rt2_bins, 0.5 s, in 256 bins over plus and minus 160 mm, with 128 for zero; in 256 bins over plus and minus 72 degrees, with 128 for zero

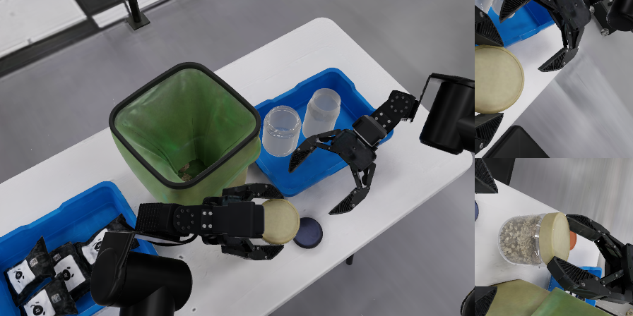R 388 -81 148, -4 83 -56, 98 15 16, 108. L 367 -2 181, -23 -74 -63, -78 53 -34, 84. Camera 168 220 953, 40 -26 -88, -55 -83 0

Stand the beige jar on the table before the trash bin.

0 130 140 133 126 127 133 1 128 127 128 127 128 128 155
